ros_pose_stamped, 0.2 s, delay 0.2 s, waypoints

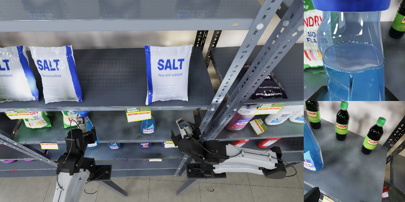R 164 -167 577, 87 27 -41, 38 -89 23, 92. L 194 322 524, 86 10 -51, 8 -100 -6, 66. Camera -192 -24 1358, 55 0 -83, -2 -100 -1
right_pose: {position: {x: 0.1640, y: -0.1673, z: 0.5767}, orientation: {x: -0.807, y: -0.229, z: -0.544, w: 0.010}}
right_gripper: {position: 0.0916}
left_pose: {position: {x: 0.1937, y: 0.3216, z: 0.5236}, orientation: {x: -0.868, y: -0.019, z: -0.494, w: 0.044}}
left_gripper: {position: 0.0663}

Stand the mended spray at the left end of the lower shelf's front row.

right_pose: {position: {x: 0.1642, y: -0.1673, z: 0.5770}, orientation: {x: -0.806, y: -0.229, z: -0.546, w: 0.009}}
right_gripper: {position: 0.0922}
left_pose: {position: {x: 0.1802, y: 0.3396, z: 0.5665}, orientation: {x: -0.850, y: 0.001, z: -0.524, w: 0.059}}
left_gripper: {position: 0.0254}
